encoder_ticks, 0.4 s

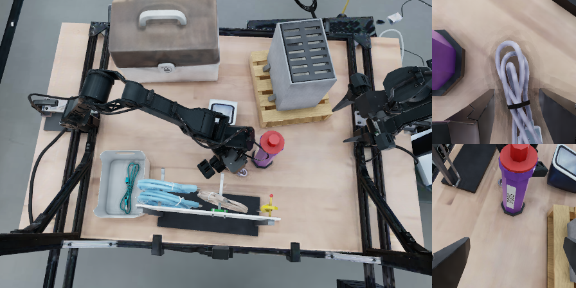R joints 15 42 61 -69 -2 -1, -52 -277 255, -18 63 -76, 96 28 0, 77. L joints -9 125 88 -28 11 41, -112 -31 23, -25 -37 -89, -64 76 -13, 37. Camera -307 12 942, 27 2 -96, 5 -100 0
2220,2522,2744,1268,2028,2039,77,1947,3476,3045,1734,2171,2509,37

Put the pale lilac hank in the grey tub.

2220,2522,2744,1268,2028,2039,78,1942,3484,3025,1773,2161,2504,38
